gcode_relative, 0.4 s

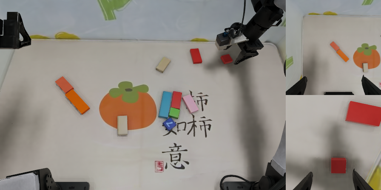R 452 -284 51, -8 24 -97, 96 28 -1, 66. L 275 319 310, 43 -3 -90, -2 -100 2, 92. Camera -3 45 619, 45 -1 -89, 0 -100 2

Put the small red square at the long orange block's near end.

T1 G91 G1 X8.8 Y-0.4 Z-21.2 A-0.1 B-0.3 C0.1 S66.3
